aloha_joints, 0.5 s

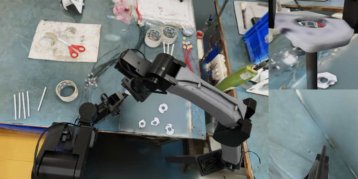R joints 46 127 133 -80 8 102, 350 26 168, 27 10 -96, -81 -52 -28, 40. L joints -21 119 36 80 45 10, 356 45 93, 39 -92 -5, -91 -38 -14, 7. Camera 128 152 744, 35 -22 -91, -26 -96 13
[-0.373, 2.081, 0.633, 1.396, 0.788, 0.174, 0.07, 0.803, 2.222, 2.320, -1.390, 0.137, 1.788, 0.43]

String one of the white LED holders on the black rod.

[-0.370, 2.084, 0.632, 1.395, 0.789, 0.172, 0.00, 0.803, 2.243, 2.313, -1.383, 0.134, 1.787, 0.38]
